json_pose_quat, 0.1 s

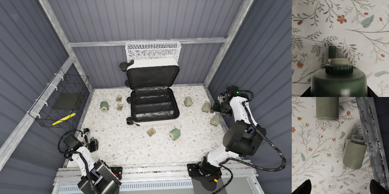R 316 -454 155, 23 -10 -97, -32 -95 2, 79. L 171 418 48, 50 7 -86, 15 -99 1, 63. Camera -124 49 873, 65 -1 -76, -4 -100 -2
{"right": {"position": [0.316, -0.454, 0.155], "rotation": [0.029, 0.979, -0.159, 0.121], "gripper": 0.079}, "left": {"position": [0.171, 0.418, 0.048], "rotation": [0.017, -0.961, -0.076, -0.264], "gripper": 0.063}}

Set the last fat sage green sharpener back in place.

{"right": {"position": [0.311, -0.478, 0.140], "rotation": [0.016, 0.976, -0.206, 0.065]}, "left": {"position": [0.169, 0.416, 0.046], "rotation": [0.014, -0.963, -0.076, -0.258], "gripper": 0.052}}
